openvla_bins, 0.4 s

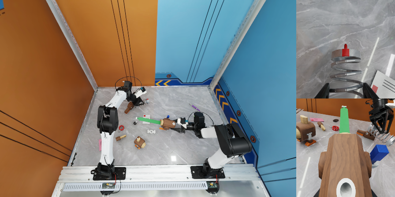R 175 191 872, -95 -1 30, 16 -87 46, 52. L -53 26 1006, 64 30 71, 44 60 -66, 47. Camera 892, -2 -63 -78

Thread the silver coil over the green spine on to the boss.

128 128 128 128 128 128 32 79 153 76 151 134 178 7
